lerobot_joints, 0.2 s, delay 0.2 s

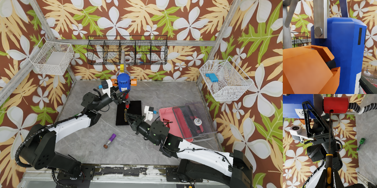R joints 62 57 36 22 10 88, 201 7 305, 61 79 1, 2 0 -100, 12. L joints -27 85 48 57 30 -9, 350 30 352, 49 -82 29, -85 -52 -2, 62. Camera -127 -66 871, 64 1 -77, 2 -100 0
{"right_j1.pos": 62.4, "right_j2.pos": 57.0, "right_j3.pos": 36.3, "right_j4.pos": 22.4, "right_j5.pos": 10.4, "right_j6.pos": 88.0, "right_grip.pos": 13, "left_j1.pos": -27.2, "left_j2.pos": 84.8, "left_j3.pos": 48.4, "left_j4.pos": 56.5, "left_j5.pos": 30.0, "left_j6.pos": -8.9, "left_grip.pos": 66}

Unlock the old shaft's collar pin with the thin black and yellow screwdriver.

{"right_j1.pos": 65.3, "right_j2.pos": 55.3, "right_j3.pos": 34.2, "right_j4.pos": 21.1, "right_j5.pos": 15.1, "right_j6.pos": 87.7, "right_grip.pos": 0, "left_j1.pos": -27.6, "left_j2.pos": 84.6, "left_j3.pos": 48.4, "left_j4.pos": 56.2, "left_j5.pos": 29.5, "left_j6.pos": -9.0, "left_grip.pos": 53}
